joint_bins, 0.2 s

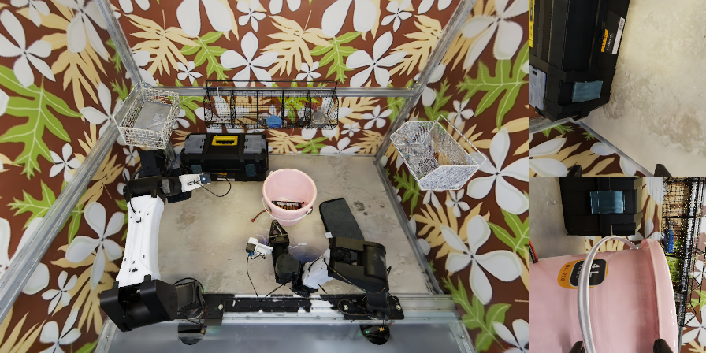R joints 74 114 38 77 68 -90, 246 25 138, 99 12 -3, 3 -1 100, 38. L joints 11 74 80 -56 15 86, 337 335 277, 64 -12 -76, -76 -21 -61, 44. Camera -116 65 882, 63 0 -78, 0 -100 0

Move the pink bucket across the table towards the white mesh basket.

124 90 128 58 113 151 123 128 128 128 128 128 128 123
